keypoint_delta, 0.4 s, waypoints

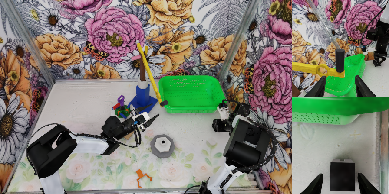R 403 840 513, -5 86 50, 100 1 9, 58. L 34 624 454, 84 -23 48, 53 51 -68, 49. Camera 876, 0 76 65, 100 0 0

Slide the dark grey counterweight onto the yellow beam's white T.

R502504504498502499507500498 L500500500502502497497497503
